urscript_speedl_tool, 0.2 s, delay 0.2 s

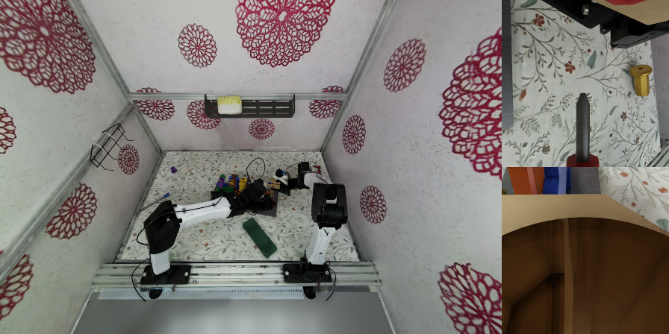R 121 785 511, -85 49 18, 21 1 98, 20. L 103 737 379, 71 64 28, 70 -70 -15, 14. Camera 887, 0 77 64, 100 0 0

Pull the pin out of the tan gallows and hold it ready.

speedl(in_tool([0.000, 0.000, 0.000, 0.00, 0.00, 0.00]), a=5) # right
rq_move(255) # right
speedl(in_tool([-0.001, 0.000, 0.002, -0.01, 0.00, 0.00]), a=5) # left
rq_move(226) # left
